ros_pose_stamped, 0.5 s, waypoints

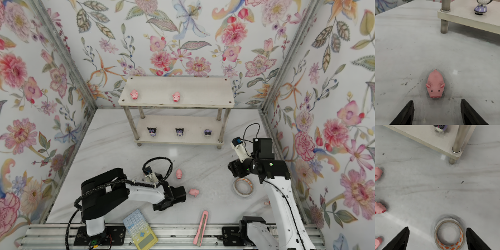R 245 -270 174, 51 24 -83, 42 -91 0, 71. L 236 125 43, 78 44 -45, 49 -87 -1, 60. Camera -125 -57 876, 64 0 -77, 0 -100 0
right_pose: {position: {x: 0.2447, y: -0.2703, z: 0.1739}, orientation: {x: -0.933, y: -0.208, z: -0.286, w: 0.063}}
right_gripper: {position: 0.0709}
left_pose: {position: {x: 0.2360, y: 0.1252, z: 0.0431}, orientation: {x: -0.822, y: -0.216, z: -0.508, w: 0.137}}
left_gripper: {position: 0.0602}

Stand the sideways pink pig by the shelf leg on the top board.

right_gripper: {position: 0.0718}
left_pose: {position: {x: 0.2696, y: 0.1458, z: 0.0163}, orientation: {x: -0.822, y: -0.223, z: -0.504, w: 0.142}}
left_gripper: {position: 0.0590}
